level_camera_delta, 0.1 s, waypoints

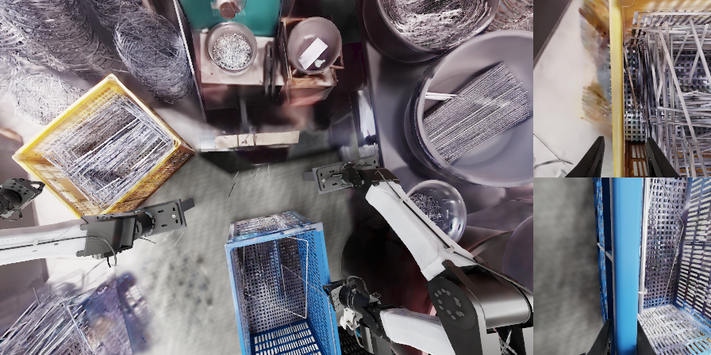R 292 641 -397, -26 94 -22, -95 -30 -14, 20. L -684 662 -32, -22 94 25, 73 -1 69, 39. Camera 554, 10 99 1, 99 -10 0

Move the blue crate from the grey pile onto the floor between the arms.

R484492494495499507480 L499500500500500500499
